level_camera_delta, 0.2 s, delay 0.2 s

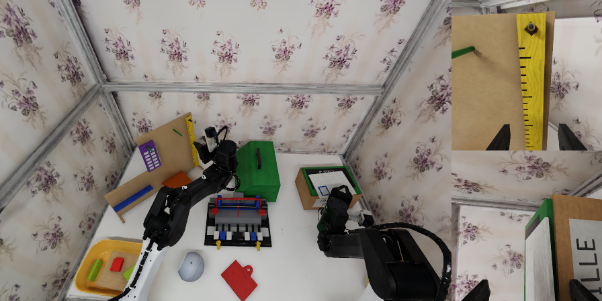R 438 714 454, 61 15 78, 1 98 -20, 67. L -109 618 652, -68 0 73, 73 1 68, 44. Camera 851, 0 72 70, 100 1 0

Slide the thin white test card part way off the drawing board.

R499502500499499500497 L500500500500500500501
